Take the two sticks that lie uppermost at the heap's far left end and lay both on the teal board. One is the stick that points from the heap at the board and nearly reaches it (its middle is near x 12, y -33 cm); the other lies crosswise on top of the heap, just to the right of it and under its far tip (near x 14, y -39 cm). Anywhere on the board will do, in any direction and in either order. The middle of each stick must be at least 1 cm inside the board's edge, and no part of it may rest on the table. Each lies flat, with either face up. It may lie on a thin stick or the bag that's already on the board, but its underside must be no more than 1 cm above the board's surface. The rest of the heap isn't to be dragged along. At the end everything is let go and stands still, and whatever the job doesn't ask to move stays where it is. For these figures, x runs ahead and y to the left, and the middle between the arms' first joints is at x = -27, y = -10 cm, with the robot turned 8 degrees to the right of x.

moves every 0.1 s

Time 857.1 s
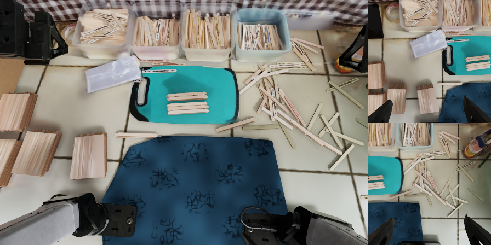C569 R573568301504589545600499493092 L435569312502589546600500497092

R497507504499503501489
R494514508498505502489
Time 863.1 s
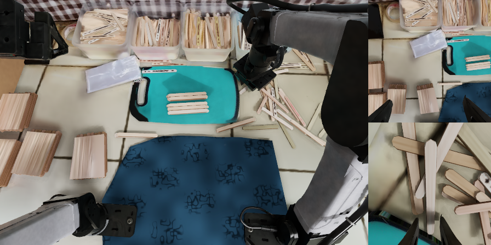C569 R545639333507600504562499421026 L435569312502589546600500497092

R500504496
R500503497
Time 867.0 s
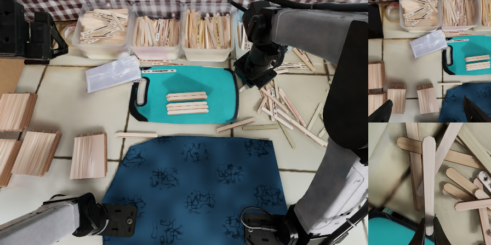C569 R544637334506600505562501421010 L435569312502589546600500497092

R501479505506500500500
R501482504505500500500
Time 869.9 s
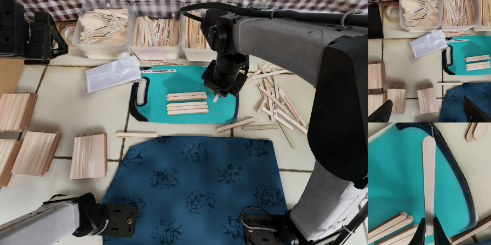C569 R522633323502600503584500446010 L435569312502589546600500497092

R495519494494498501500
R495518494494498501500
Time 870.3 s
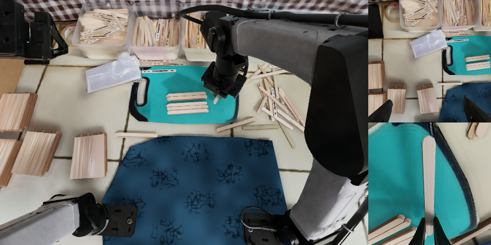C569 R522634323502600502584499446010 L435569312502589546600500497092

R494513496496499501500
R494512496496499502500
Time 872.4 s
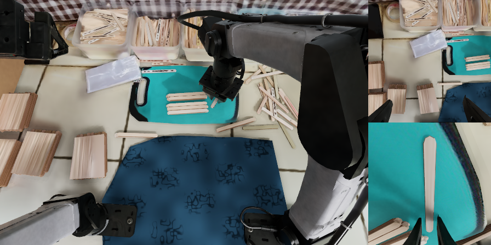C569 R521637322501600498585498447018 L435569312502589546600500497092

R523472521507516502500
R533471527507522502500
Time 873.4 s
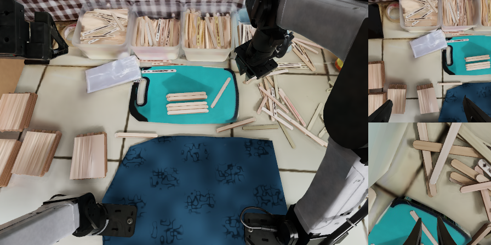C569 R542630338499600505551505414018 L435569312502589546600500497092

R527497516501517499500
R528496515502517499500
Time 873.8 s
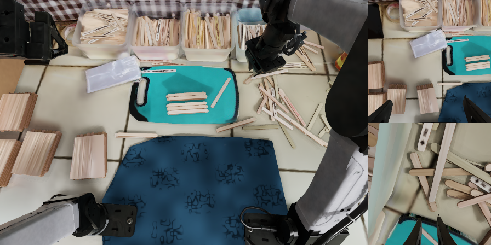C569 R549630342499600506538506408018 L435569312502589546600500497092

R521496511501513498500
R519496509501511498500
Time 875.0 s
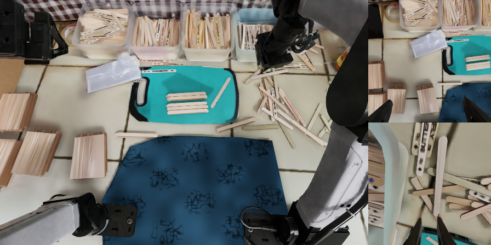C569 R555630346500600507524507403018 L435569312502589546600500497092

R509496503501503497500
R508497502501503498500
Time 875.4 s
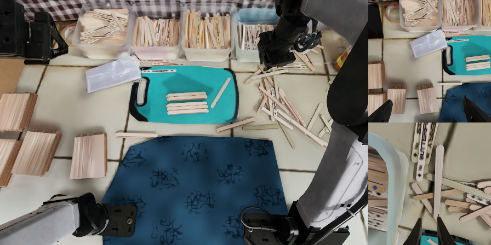C569 R557630347502600507521507402018 L435569312502589546600500497092

R501498501
hold
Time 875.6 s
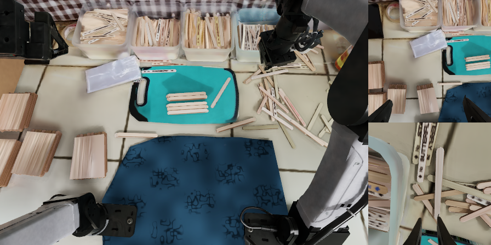C569 R557629347502600507521507402018 L435569312502589546600500497092

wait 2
R499504498499500500500
R500508497497500500500
R500514495496500500500
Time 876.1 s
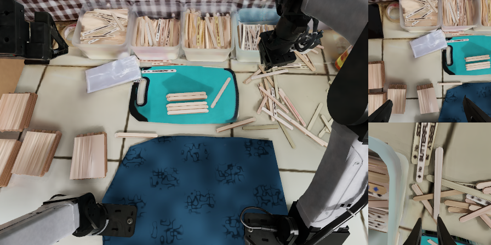C569 R557630347502600507521506402018 L435569312502589546600500497092

R500518495495500501500
R500514495496500501500
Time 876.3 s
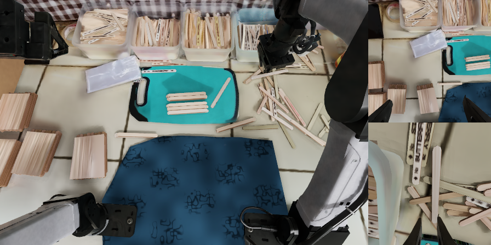C569 R557633346502600504521503402018 L435569312502589546600500497092

R500514495496500501500
R499513496496500501500
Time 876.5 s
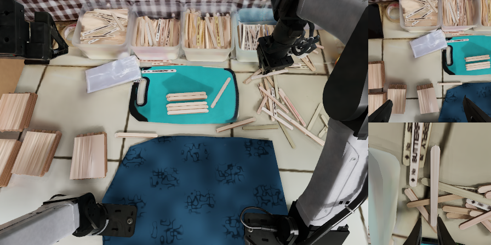C569 R557634346502600502520502402018 L435569312502589546600500497092

R499513496496500501500
R499510496
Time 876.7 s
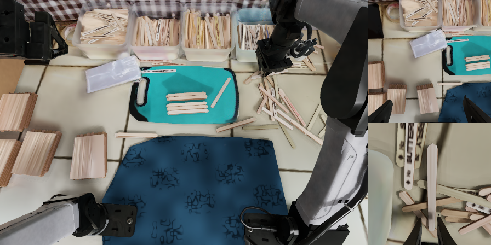C569 R557636345502600500520500402018 L435569312502589546600500497092

R499508497
R499508497498500501500
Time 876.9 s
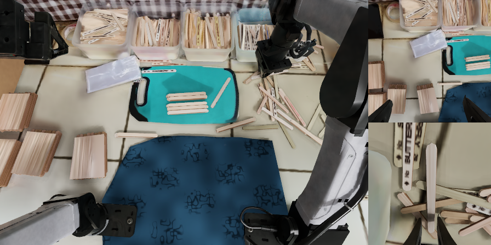C569 R557637345502600500520499402018 L435569312502589546600500497092

R499509496
R499510496497500501500
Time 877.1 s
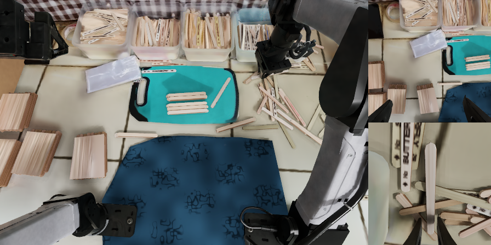C569 R557638344502600499520498402018 L435569312502589546600500497092

R499510496
R499507497
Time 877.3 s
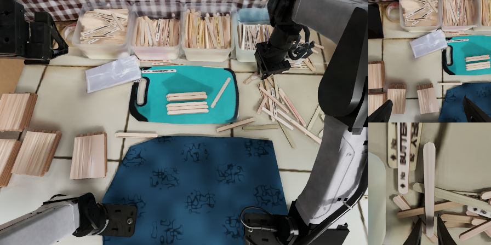C569 R557638344502600498520498402018 L435569312502589546600500497092

R499506497
R499506496
R499506496
R499506496
R499506496
R499506496
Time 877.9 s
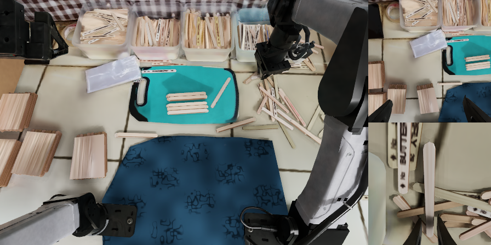C569 R557638344502600498520498402018 L435569312502589546600500497092

R499505496
R499505496
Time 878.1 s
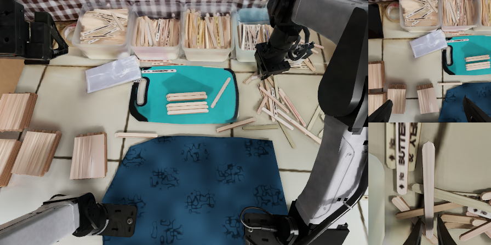C569 R557639344502600498520498402018 L435569312502589546600500497092

R499504497
R499504497
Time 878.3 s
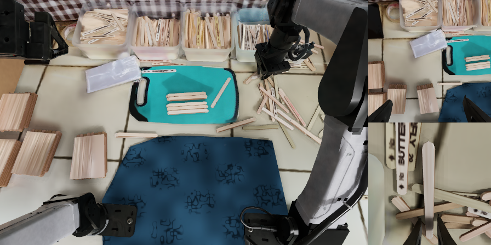C569 R557639344502600498520498402018 L435569312502589546600500497092

R499503497
R499503497
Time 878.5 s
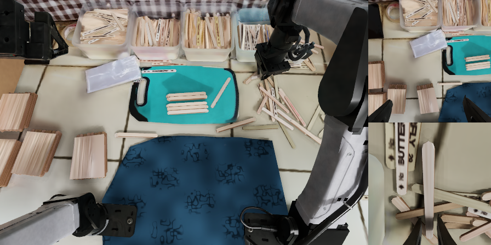C569 R557639344501600498520498402018 L435569312502589546600500497092

R499503497
R499503497
R499503497
R499503497
R499503497
R499503497
R499503497498500500488
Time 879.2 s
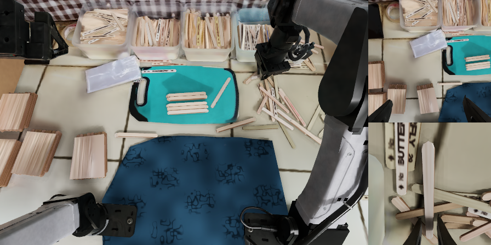C569 R557639344501600498520498402015 L435569312502589546600500497092

R499503497498500500488
R499502497
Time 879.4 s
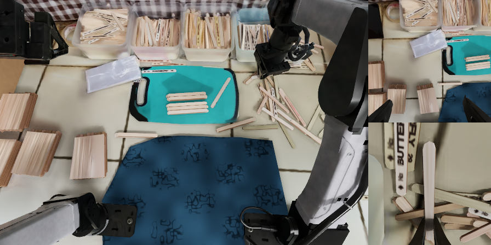C569 R557639344501600498520498402010 L435569312502589546600500497092

R499502499
R499502499
hold
R499499500
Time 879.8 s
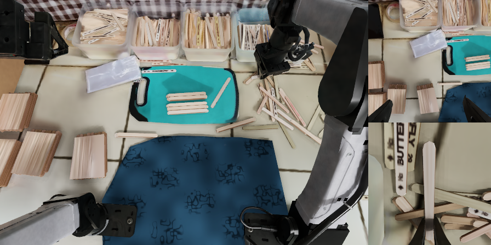C569 R557639344501600498520498402010 L435569312502589546600500497092

R500496501501500500500
R500490504503500500500
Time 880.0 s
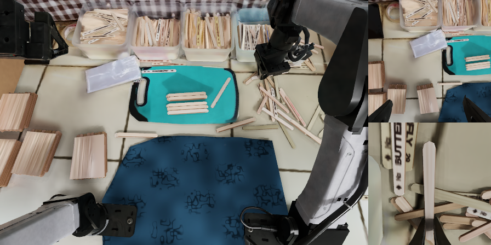C569 R557639344501600497520497402010 L435569312502589546600500497092

R500484506505499500500
R500479507506499499500
R500474508507500499500
R500473508508500499500
R501471509508500499500
R501471508508500499500
R501471509508500499500
R501471509508500499500
R501471509508500499500
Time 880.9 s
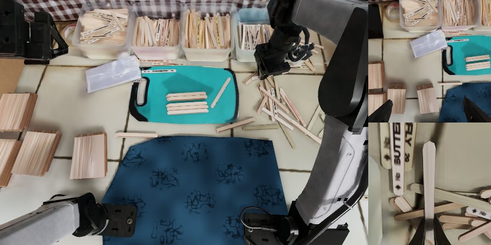C569 R557639343501600497520497402010 L435569312502589546600500497092

R501471509508500499500
R501471509508500499500
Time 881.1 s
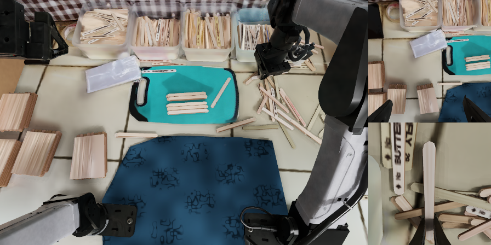C569 R557638344501600498520498402010 L435569312502589546600500497092

R501473509508500499500
R501478508507500499500
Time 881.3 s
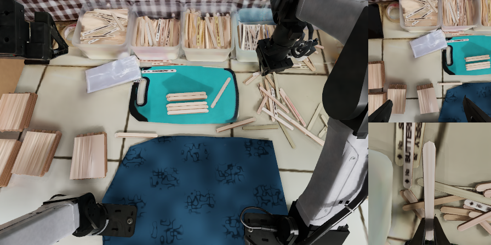C569 R557635344501600501520500402010 L435569312502589546600500497092

R501488505504500499500
R501497502
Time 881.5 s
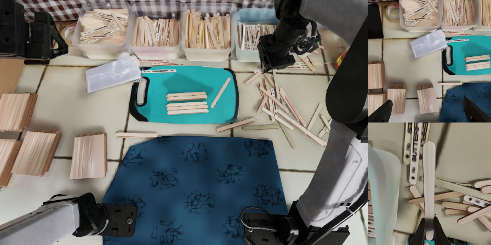C569 R557632345501600504520503402010 L435569312502589546600500497092

R502501501
R502501501
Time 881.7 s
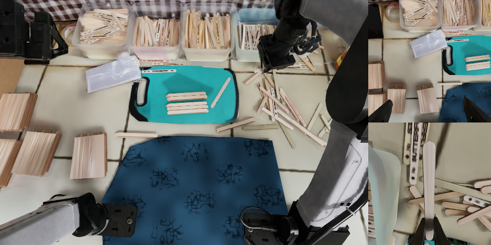C569 R558632345502600504520503402010 L435569312502589546600500497092

R501501501
hold
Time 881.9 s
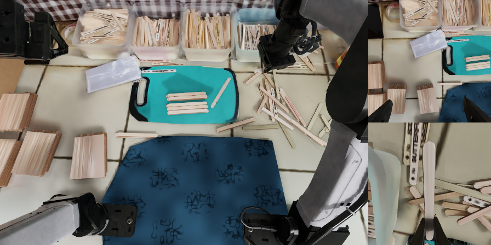C569 R558632345502600504520503402010 L435569312502589546600500497092

hold
hold
R491500500
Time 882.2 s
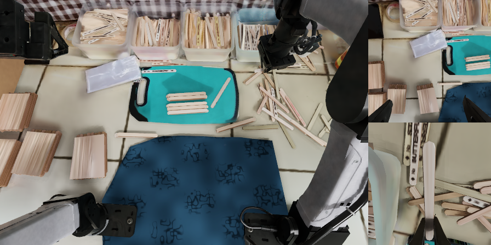C569 R558632345502600504520503402010 L435569312502589546600500497092

R482499500
R468498499499500501500
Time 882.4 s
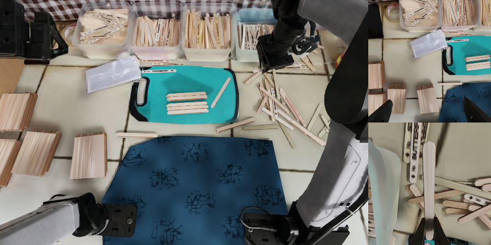C569 R555632345502600504520503402010 L435569312502589546600500497092

R458496499
R463496501
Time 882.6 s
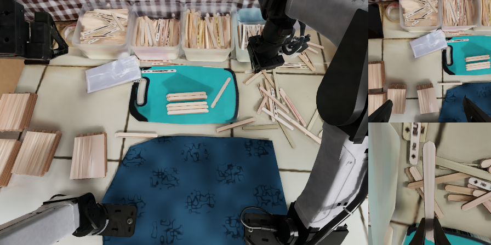C569 R549631344502600503521502402010 L435569312502589546600500497092

R463497502500501502500
R462498501
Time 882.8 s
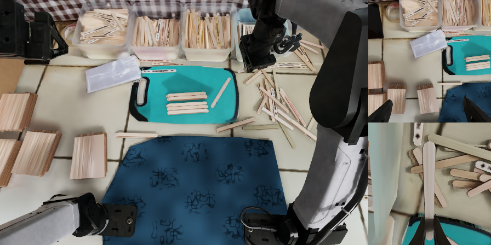C569 R543630344502600503521503402010 L435569312502589546600500497092

R461500501
R457504500498501502500
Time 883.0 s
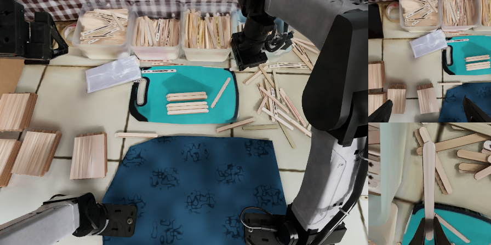C569 R538628345501600504521504402010 L435569312502589546600500497092

R456508498497502502500
R460511499497502502500
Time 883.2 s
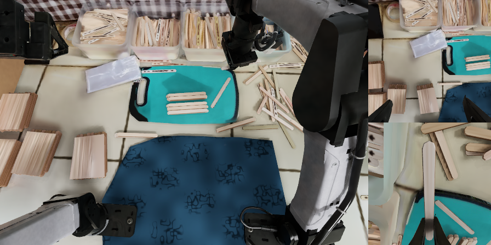C569 R530627344501600505522504402010 L435569312502589546600500497092

R458514497496502502500
R458514497496502502500
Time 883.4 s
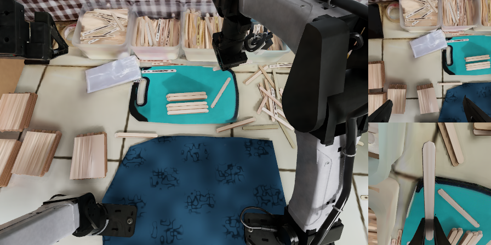C569 R526628344501600504522504402010 L435569312502589546600500497092

R459514497496502502500
R464516497496502502500
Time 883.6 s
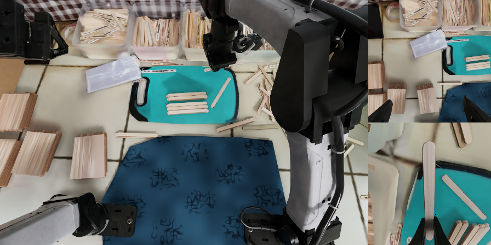C569 R519628344501600504522503402010 L435569312502589546600500497092

R470517498497502502500
R475517498497502502500
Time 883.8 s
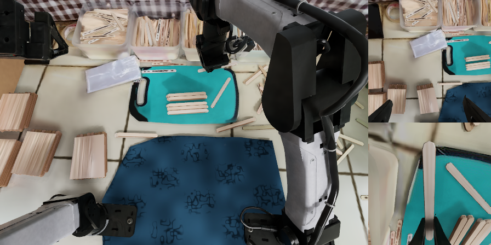C569 R514629344501600504521503402010 L435569312502589546600500497092

R480516497496501502500
R486518497496501502500
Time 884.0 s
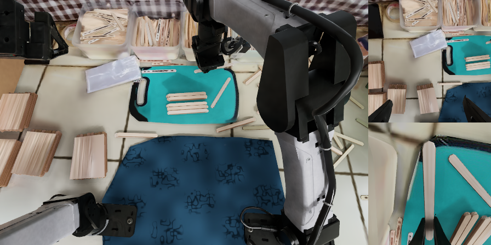C569 R511630344500600504520503402010 L435569312502589546600500497092

R491520496495501501500
R494521495494500501500
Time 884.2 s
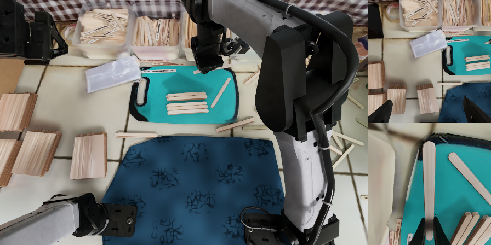C569 R511630344501600503520503402010 L435569312502589546600500497092

R494523495494500501500
R494519496495499501500
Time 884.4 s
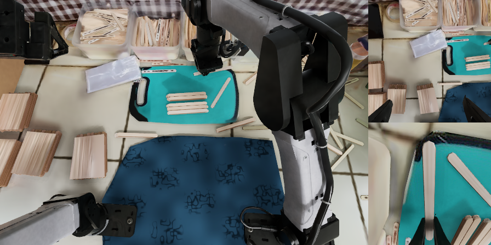C569 R511633343501600501519501402010 L435569312502589546600500497092

R494518496495499501500
R494519495495499501500
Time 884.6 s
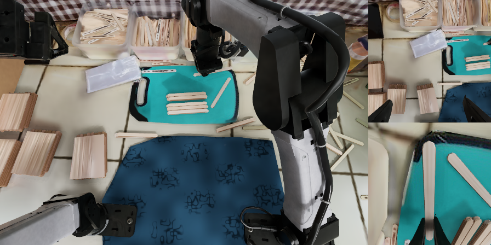C569 R511633343501600501519500402010 L435569312502589546600500497092

R494518496495500501500
R494516496495500501500
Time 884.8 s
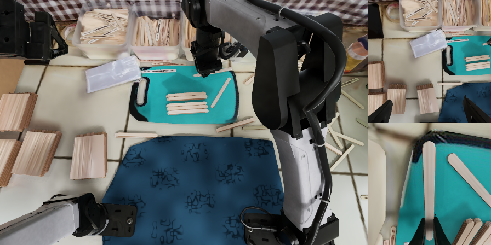C569 R511634343502600500519500402010 L435569312502589546600500497092

R493514496496499501500
R493513496496499502500
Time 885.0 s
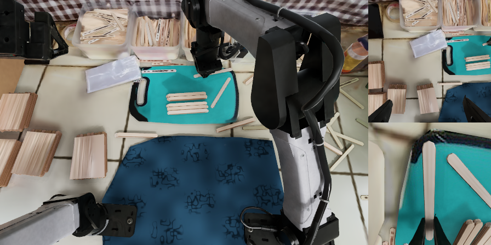C569 R511635343502600499519499402010 L435569312502589546600500497092

R493512497497499502500
R493512497497499502500
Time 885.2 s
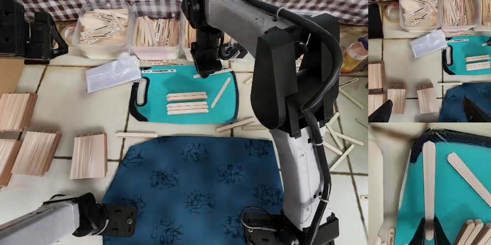C569 R511635343502600499519498402010 L435569312502589546600500497092

R494511497497499501500
R496507498
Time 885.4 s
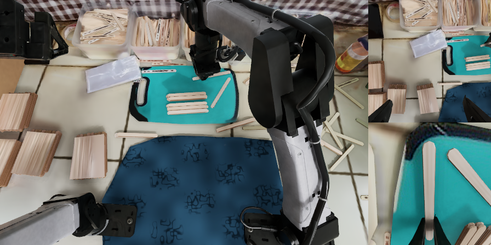C569 R510637342501600497520497402010 L435569312502589546600500497092

R497502500
hold
